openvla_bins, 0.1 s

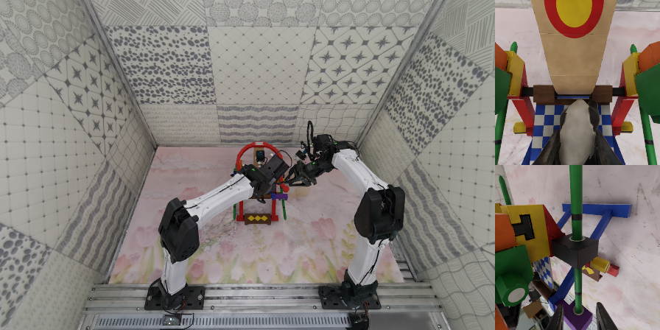R 169 69 854, -71 46 53, 70 46 54, 31. L 47 64 841, 1 1 100, 100 -1 -1, 34. Camera 881, 0 -64 -77

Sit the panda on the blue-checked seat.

128 128 128 128 128 128 85 129 126 127 131 130 126 137
